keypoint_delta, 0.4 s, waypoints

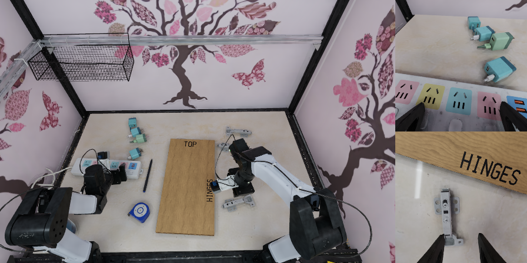R 137 798 359, -16 99 1, -24 -5 97, 43. L -377 832 485, -6 46 88, 100 -2 8, 94. Camera 883, -1 77 63, 100 1 0

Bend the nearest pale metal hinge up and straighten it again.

R500507495500496488500504479 L500500500
